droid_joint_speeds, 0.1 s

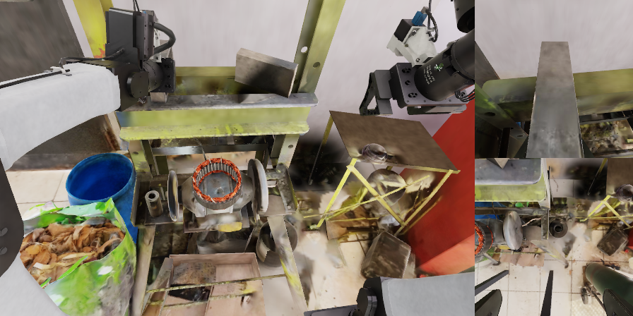R joints -12 77 98 -84 -6 -10, 277 -293 1107, 46 1 -89, 0 -100 -1, 92. L joints -17 100 79 -8 -10 -5, 511 121 1043, 88 -10 -46, -12 -99 0, 33. Camera -45 36 1374, 65 -14 -75, -13 -99 7

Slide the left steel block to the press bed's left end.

[0.00, 0.00, 0.00, 0.00, 0.00, 0.00, 0.00, 0.01, -0.01, -0.01, -0.01, -0.07, -0.03, 0.76]
